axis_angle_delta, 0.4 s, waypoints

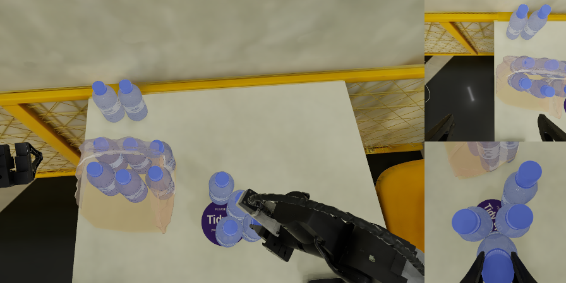R 160 -90 164, 34 48 -81, 82 -57 0, 30. L 277 353 309, 48 -1 -88, 0 -100 2, 93. Camera 68 14 821, 39 -3 -92, -7 -100 0

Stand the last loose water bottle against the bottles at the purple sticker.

right position: 0.0 -0.1 -1.2; rotation: -0.59 0.60 -0.54 1.3; gripper: 0.0
left position: 0.0 0.0 0.0
